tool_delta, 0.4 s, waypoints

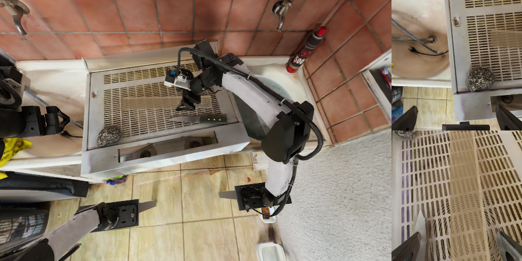R -41 535 347, -68 74 -4, -1 4 100, 87. L -373 396 178, -6 88 47, 99 1 12, 92. Camera 722, 4 93 37, 100 -5 0

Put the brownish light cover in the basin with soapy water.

R508497502502503497499
